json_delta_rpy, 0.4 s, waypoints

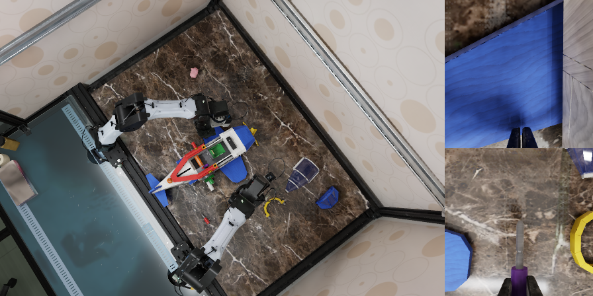R 379 -212 83, 35 0 -94, 7 -100 3, 12. L 355 91 31, -17 -29 -94, -27 -91 33, 3. Camera 262 -157 1346, 9 12 -99, 81 -59 0

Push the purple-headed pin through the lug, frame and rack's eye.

{"right": {"position": {"x": -48.5, "y": 35.3, "z": 20.0}, "rotation": {"roll": 3.4, "pitch": 2.4, "yaw": 39.2}, "grip": 0.00}, "left": {"position": {"x": 0.6, "y": -0.5, "z": 0.5}, "rotation": {"roll": -0.2, "pitch": 0.3, "yaw": 0.3}, "grip": 0.02}}
